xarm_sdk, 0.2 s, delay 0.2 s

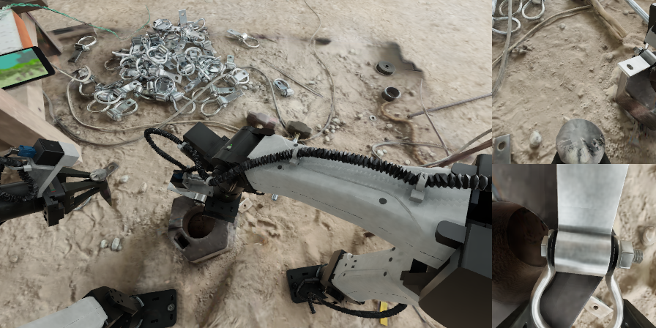R 205 12 88, 2 20 -98, 95 -32 -4, 68. L 253 257 168, 44 -69 -58, -84 -55 2, 19. Camera 57 0 570, 45 -12 -89, -14 -99 6
right.set_servo_cartesian([205.3, 12.2, 87.9, -177.6, -11.1, 71.0])
right.set_gripper_position(611)
left.set_servo_cartesian([252.8, 256.7, 167.8, 178.5, -54.7, -55.6])
left.set_gripper_position(172)

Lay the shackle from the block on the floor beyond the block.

right.set_servo_cartesian([212.9, 11.1, 132.3, -179.8, -11.5, 70.8])
right.set_gripper_position(472)
left.set_servo_cartesian([252.9, 256.6, 168.1, 178.5, -54.7, -55.6])
left.set_gripper_position(37)
